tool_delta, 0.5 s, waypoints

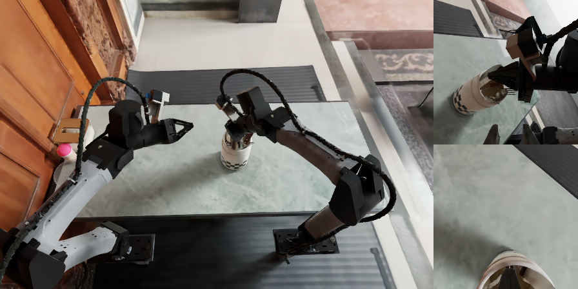R 48 691 484, -47 75 46, 67 -3 74, 2. L -77 585 408, 80 34 49, 56 -72 -41, 23. Camera 892, 1 86 51, 100 -1 0

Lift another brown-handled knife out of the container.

R504500469506509504498 L500500500500500500501
